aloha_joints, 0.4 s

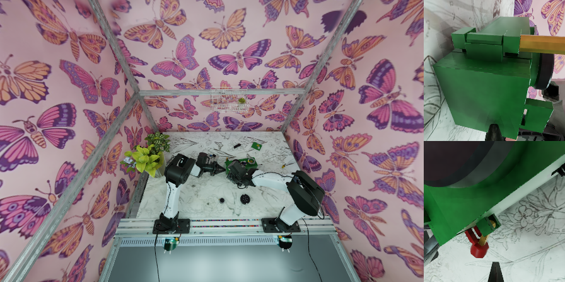R joints 46 94 49 -16 8 74, 272 -51 49, 42 25 -87, -41 -81 -43, 0. L joints -25 125 52 40 62 -60, 331 -9 46, 0 -97 -26, -1 -26 97, 0. Camera -114 77 889, 65 0 -76, -1 -100 0
[-0.429, 2.177, 0.906, 0.698, 1.076, -1.043, 0.00, 0.803, 1.644, 0.854, -0.281, 0.137, 1.298, 0.00]

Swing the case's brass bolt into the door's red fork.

[-0.439, 2.185, 0.914, 0.710, 1.067, -1.059, 0.00, 0.763, 1.615, 0.837, -0.268, 0.140, 1.295, 0.00]
